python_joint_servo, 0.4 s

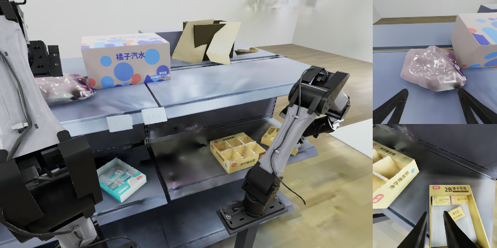R joints -74 122 87 -65 -47 -111, 222 -542 71, 68 32 -66, 49 -87 9, 31. L joints 17 65 102 -69 16 11, 271 268 433, 85 0 -52, -2 -100 -2, 92. Camera -312 118 583, 79 -32 -52, -37 -93 0
right.servo_j([-1.294, 2.128, 1.517, -1.132, -0.827, -1.929])
right.gripper.move(0.031)
left.servo_j([0.300, 1.135, 1.788, -1.212, 0.272, 0.185])
left.gripper.move(0.092)

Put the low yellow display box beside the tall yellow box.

right.servo_j([-1.299, 2.180, 1.515, -1.185, -0.849, -1.979])
right.gripper.move(0.032)
